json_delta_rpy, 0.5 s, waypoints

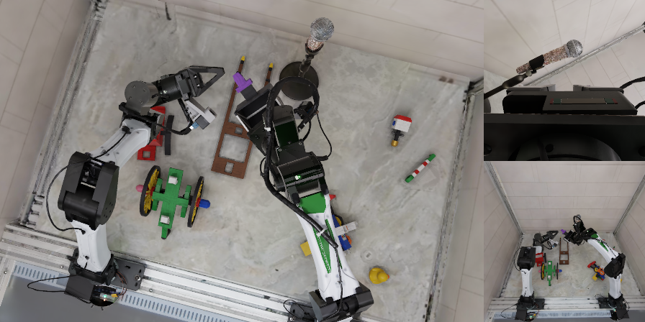R 435 -11 239, 42 39 -82, 43 71 56, 3. L 542 118 243, 48 -86 18, -45 -7 89, 20. Camera 236 -15 1139, 13 3 -99, 24 -97 0

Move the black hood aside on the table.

{"right": {"position": {"x": -147.7, "y": -61.9, "z": 70.1}, "rotation": {"roll": -30.0, "pitch": -11.7, "yaw": 19.7}, "grip": 0.00}, "left": {"position": {"x": -10.7, "y": 0.3, "z": 15.9}, "rotation": {"roll": 0.4, "pitch": -2.0, "yaw": -1.3}}}
